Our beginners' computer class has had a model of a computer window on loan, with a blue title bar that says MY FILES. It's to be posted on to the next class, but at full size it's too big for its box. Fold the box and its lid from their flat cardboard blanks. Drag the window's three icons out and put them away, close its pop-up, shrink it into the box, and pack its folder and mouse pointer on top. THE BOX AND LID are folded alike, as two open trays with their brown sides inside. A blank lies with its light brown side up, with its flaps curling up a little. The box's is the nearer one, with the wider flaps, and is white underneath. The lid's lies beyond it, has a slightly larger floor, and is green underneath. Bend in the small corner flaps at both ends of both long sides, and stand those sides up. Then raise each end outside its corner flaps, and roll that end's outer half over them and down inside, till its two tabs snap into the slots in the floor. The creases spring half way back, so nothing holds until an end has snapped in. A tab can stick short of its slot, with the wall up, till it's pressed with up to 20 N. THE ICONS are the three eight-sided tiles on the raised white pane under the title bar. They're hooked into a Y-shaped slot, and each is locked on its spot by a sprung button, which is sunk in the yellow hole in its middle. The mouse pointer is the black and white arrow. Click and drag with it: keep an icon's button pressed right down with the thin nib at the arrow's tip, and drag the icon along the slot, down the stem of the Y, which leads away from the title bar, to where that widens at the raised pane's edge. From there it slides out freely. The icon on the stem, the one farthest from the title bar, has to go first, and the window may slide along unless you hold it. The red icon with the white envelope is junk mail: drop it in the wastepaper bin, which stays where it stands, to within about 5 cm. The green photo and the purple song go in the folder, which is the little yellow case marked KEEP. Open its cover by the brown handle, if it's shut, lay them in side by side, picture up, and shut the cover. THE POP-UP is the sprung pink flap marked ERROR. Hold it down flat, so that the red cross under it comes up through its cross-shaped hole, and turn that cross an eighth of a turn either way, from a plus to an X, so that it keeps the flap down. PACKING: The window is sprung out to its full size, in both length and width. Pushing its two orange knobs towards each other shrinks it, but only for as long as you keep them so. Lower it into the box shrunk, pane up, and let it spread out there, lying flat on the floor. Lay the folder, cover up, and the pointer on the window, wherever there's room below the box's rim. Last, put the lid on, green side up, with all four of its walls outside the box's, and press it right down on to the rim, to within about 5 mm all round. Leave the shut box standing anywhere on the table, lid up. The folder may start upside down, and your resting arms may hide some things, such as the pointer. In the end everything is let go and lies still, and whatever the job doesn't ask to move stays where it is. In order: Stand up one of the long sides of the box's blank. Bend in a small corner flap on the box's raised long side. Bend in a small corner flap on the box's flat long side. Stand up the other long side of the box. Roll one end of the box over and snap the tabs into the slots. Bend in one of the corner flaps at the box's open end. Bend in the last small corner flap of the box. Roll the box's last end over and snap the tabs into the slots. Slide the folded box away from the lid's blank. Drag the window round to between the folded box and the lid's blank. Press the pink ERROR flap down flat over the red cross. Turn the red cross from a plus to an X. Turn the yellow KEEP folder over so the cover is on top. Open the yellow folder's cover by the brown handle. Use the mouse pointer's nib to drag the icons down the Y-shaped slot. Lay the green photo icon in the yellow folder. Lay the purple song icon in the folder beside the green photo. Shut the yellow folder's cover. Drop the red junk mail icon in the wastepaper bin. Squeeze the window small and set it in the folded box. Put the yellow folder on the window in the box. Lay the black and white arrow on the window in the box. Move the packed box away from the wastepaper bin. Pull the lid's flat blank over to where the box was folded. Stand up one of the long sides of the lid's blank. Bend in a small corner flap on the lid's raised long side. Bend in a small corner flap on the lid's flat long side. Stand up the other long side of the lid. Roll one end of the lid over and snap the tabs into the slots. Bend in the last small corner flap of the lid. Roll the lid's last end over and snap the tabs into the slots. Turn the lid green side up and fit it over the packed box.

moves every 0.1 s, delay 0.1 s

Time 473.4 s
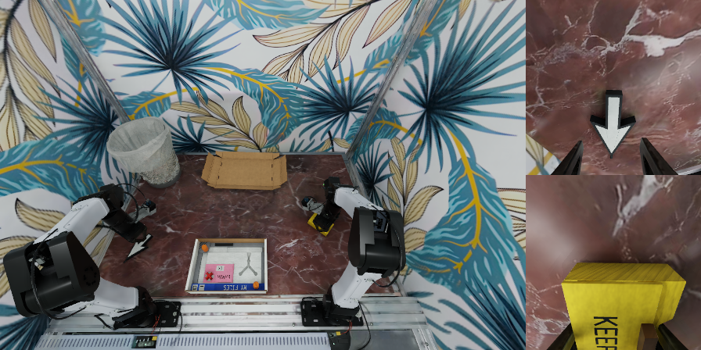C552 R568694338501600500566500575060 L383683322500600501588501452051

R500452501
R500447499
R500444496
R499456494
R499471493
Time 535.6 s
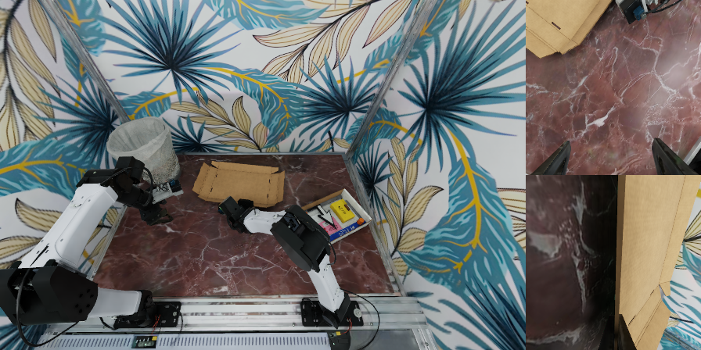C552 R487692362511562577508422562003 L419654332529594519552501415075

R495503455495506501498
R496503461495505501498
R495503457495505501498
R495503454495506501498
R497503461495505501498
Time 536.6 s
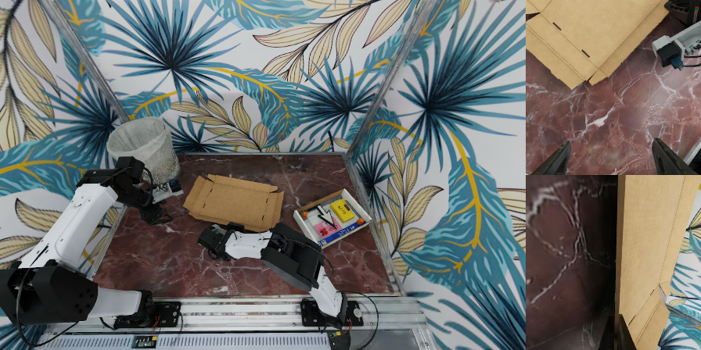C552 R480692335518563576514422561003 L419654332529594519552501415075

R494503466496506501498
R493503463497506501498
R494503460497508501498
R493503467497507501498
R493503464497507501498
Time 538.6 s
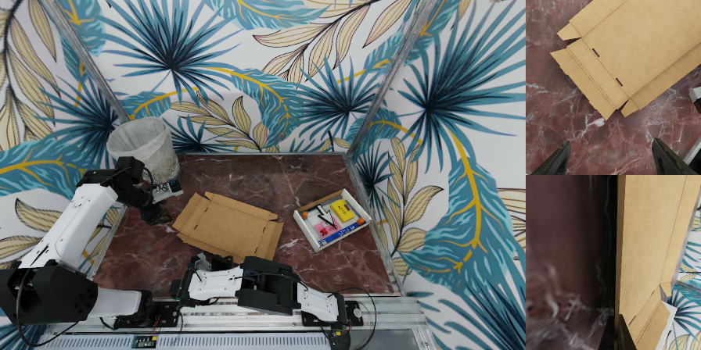C552 R472692304528563572522423559003 L419654332529594519552501415075

R496505491497502502498
R496505491497502502498
R496505491497502502498
R496505491497502502498
R496505491497502502498
R497505492497502502498
R497505494497502502498
R498505496498501502498
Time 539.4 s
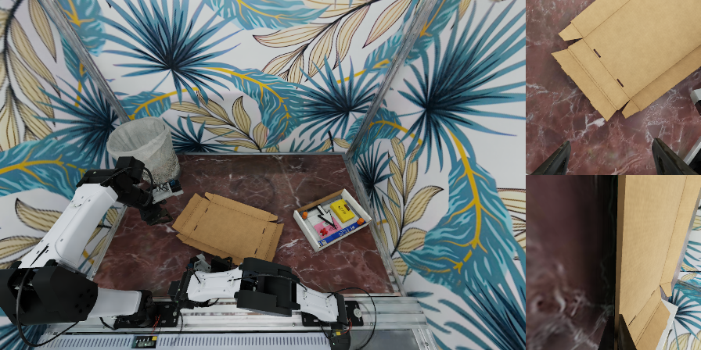C552 R472692303528564572523423559003 L419654332529594519552501415075

R498505496
R498505497
R498505497
R498505497
R498505497
R498505497
R498505497
R499504497
R499504497
R499504497
R500502499
R500501500
R500498502498501501514
R501496504498501501511
R502492507499501500521
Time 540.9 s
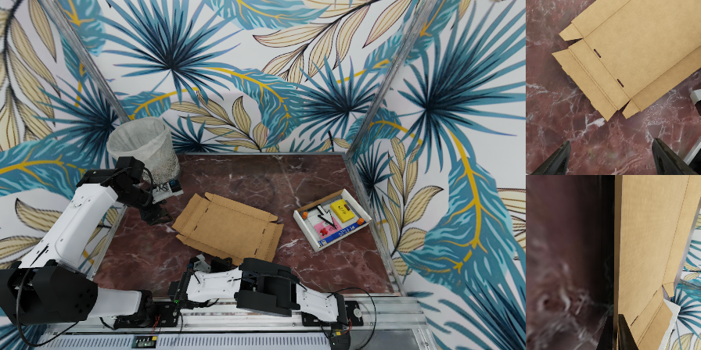C552 R472693302528566570525425561009 L419654332529594519552501415075

R505485513502499498512
R502478504502499498508
R498473494
R496460490
R497449491503498497500
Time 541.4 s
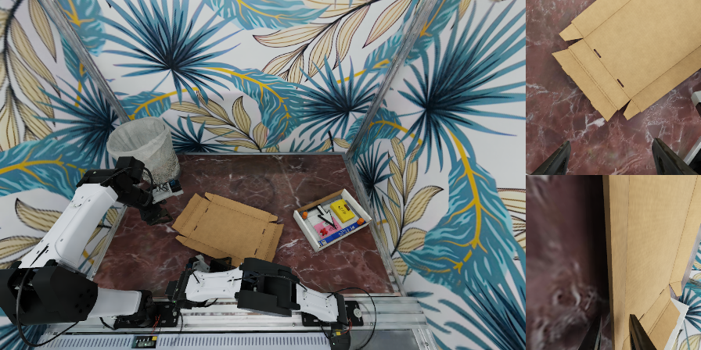C552 R470692299527570566529428563025 L419654332529594519552501415075

R508440505503501498500
R517435518502504499500
R523442526499511506500
R523445530497518515500
R522452532497522523500
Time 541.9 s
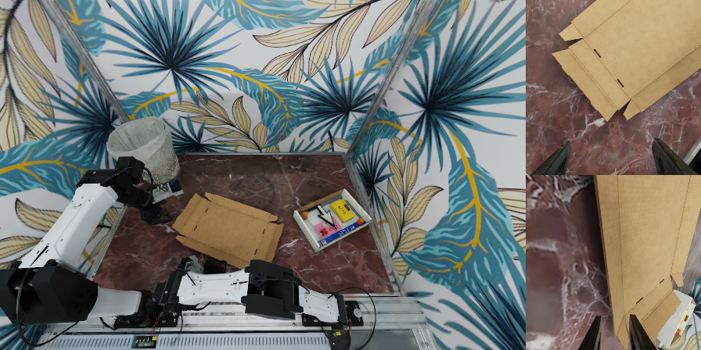C552 R468683296527577558539436567025 L419654332529594519552501415075

R521459529497524526500
R521467526500524527500
R518472525502524529500
R516473526506525530500
R514471528509526531500
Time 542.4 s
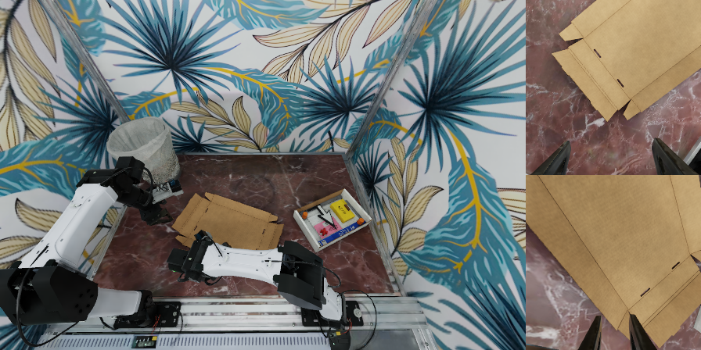C552 R474677301515590541576463553025 L419654332529594519552501415075

R512470530507529524506 L520506510501511499500
R513470532504531516506 L540513520501523498500
R515472534500533509509 L556519529502532497500
R518473533498533506506 L561519536504536495500
R523479530497533503508 L561516537505536494500
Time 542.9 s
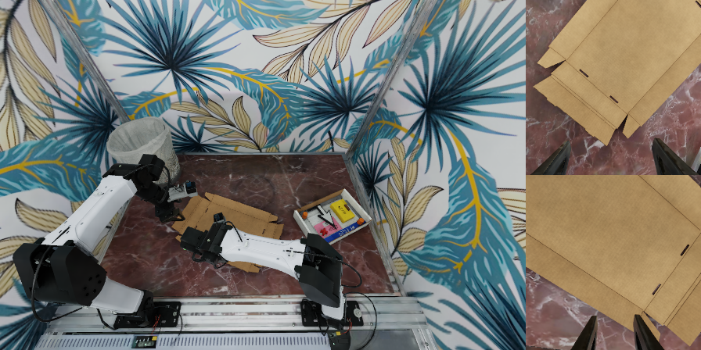C552 R474672307503594534598490519035 L431660337533594509532497405075

R529484526495533500506 L562514537505537494500
R530484525495532501509 L563514534504538494500
R529482525496532502506 L562516530502539494500
R528488522498528501506 L551518524500534495500
R525495520500523500500 L540520519498528496500
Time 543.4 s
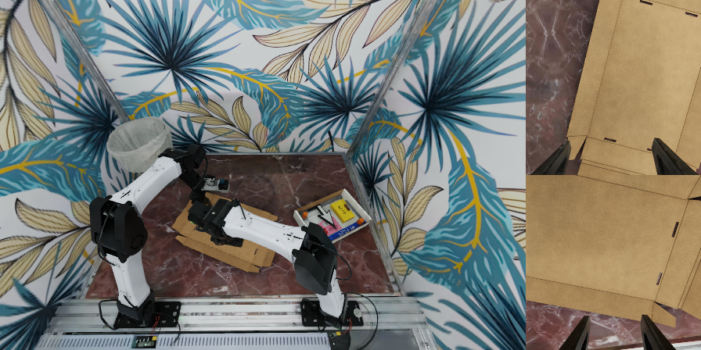C552 R476670313504598519598501478047 L456667353539592496485502401075

R522509515502514497500 L520522513497518497500
R520520513504508495500 L507522511496511498500
R520517512505503493500 L500515502496506499500
R518506515506501494500 L499507499497503499500
R516495517507500495500 L499502496497502498500
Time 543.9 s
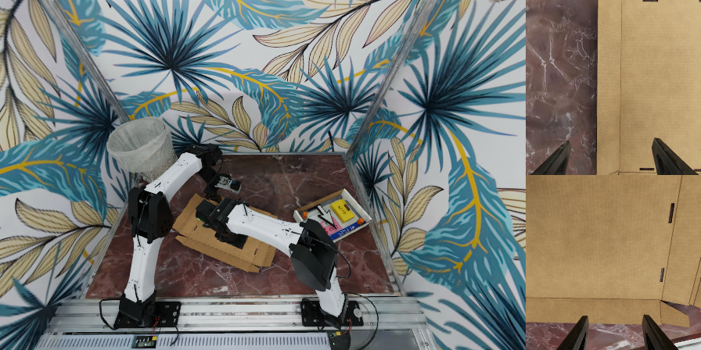C552 R477676313504599512593501463050 L464676360539591488466502406075

R518492517508500494500 L499500496497501498500
R520492516507500493500 L499500496497501498500
R521492515507500493500 L499500496
R521492515507500492500 L499500497
R522492515507500492500 L499500497
R522492515507500492500 L499500497
R522492515507500492500 L499501497
R522492515507499492500 L499501497
R522492515507499492500 L499501497
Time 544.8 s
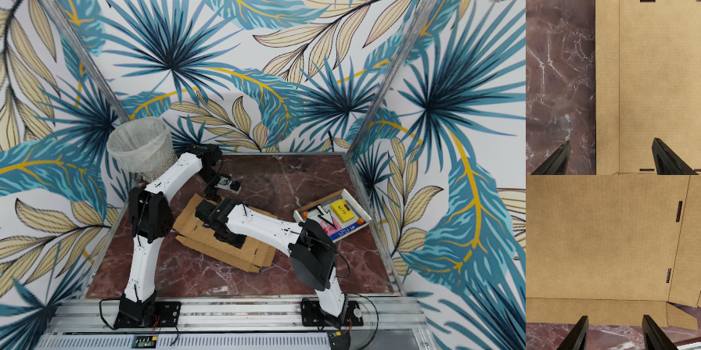C552 R476677314502599513592503462050 L464676360540591487465502406075

R522492515507499492500 L499501497
R500500500500500500500 L500500500500500500500
hold
hold
R506498505503500497500
R509497507504499496500
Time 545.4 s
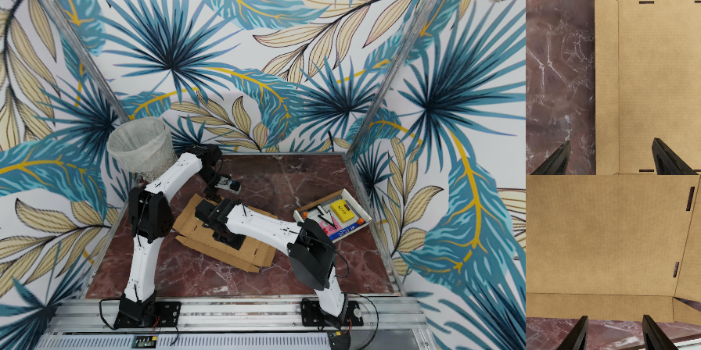C552 R474677312499600509592505461050 L465676360540591487465502407075

R509497507504499496500
R509497507504499496500 L500500500
R509497507504499496500
R509497507504499496500
R509497507505499496500
R509497507504500496500
R508497506504500497500
R508497505503499497500
R507497504503499497500
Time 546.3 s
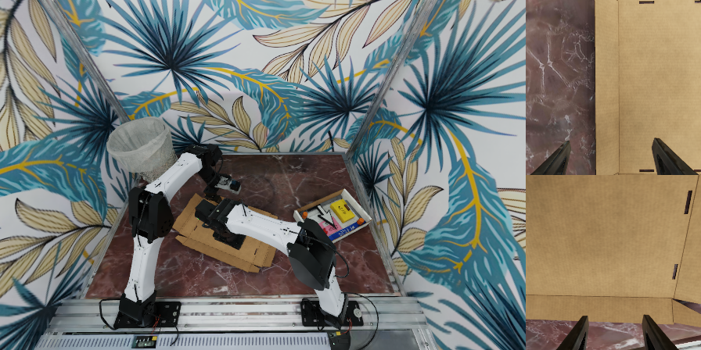C552 R474677313499599510592504461050 L465676360540591487465502407075

R507497504503499497500
R507497504503499497500
R507497504503499497500
R507497504502499497500
R506497503
R504497502
R503497502
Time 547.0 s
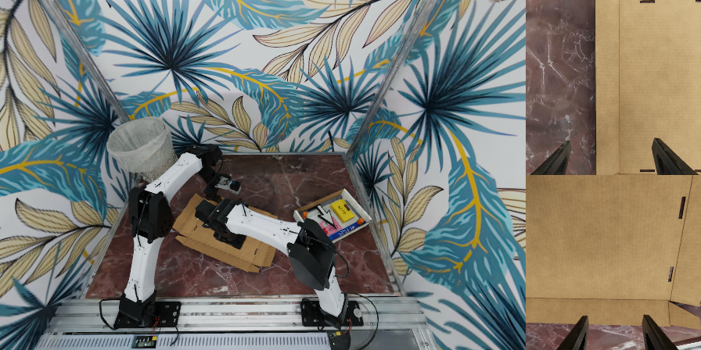C552 R475677313502599511592503461050 L465676360540591487465502407075

R502497502
R501497503
R501497502
R501497502
R501497502
R501497502
R501497503
R501497502
R500497502
R499497501
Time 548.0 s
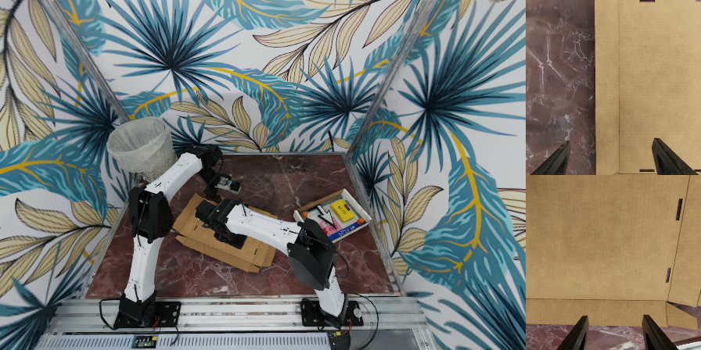C552 R476677313503599511592502462050 L464676360540591487465502407075

R499497501
R499498501
R500499501
R500500500
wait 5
R500498501
R499498501
R500497501
R500497500
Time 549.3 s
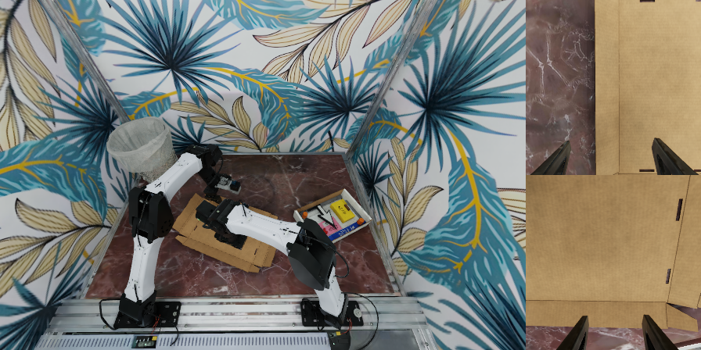C552 R476678313503599512592502462050 L464676360540591487465502406075

R500498500
R500497500
R500497500
R500497500
R500497500
R502496502501500499500
R505495504 L500500499
R507494505502500498500 L500501499499500499500
R508493506503500497500
R509493506503500497500 L500499500
R507493505503500498500
R505493503
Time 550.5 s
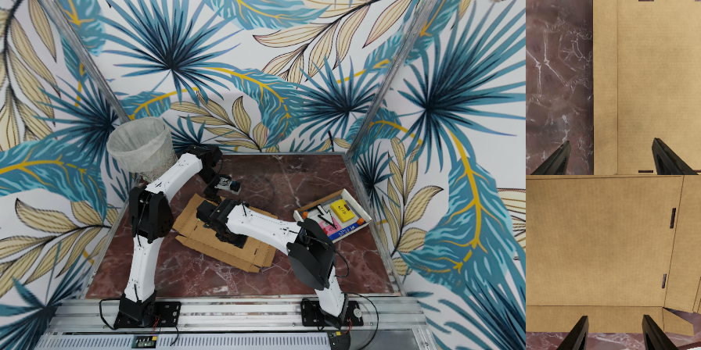C552 R478678315505599514593500462050 L464677359539591486465501406075

R504493502
R503493501 L501498501
R503493501 L501498501
R503493500 L501498501
R503493500 L501498501
R503493500 L501498500
R503493500 L501498500
R503494500 L502498500
R503494500 L502498500
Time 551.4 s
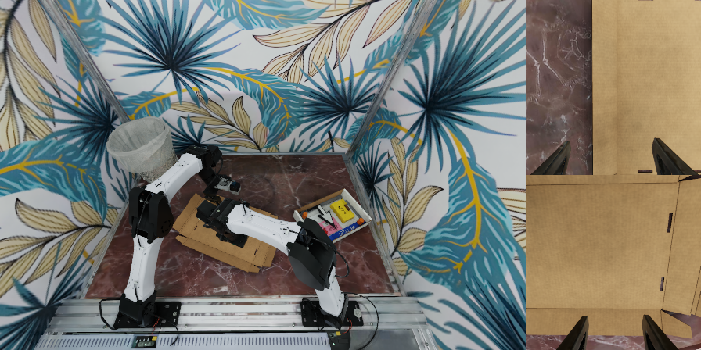C552 R478678315506599515593500462050 L464677359539591486465501406075

R502495500 L502498500
R502497500 L502498500
R501498500 L502498500
R501498501 L501498500
R501498501 L501498500
R501498501 L501498500
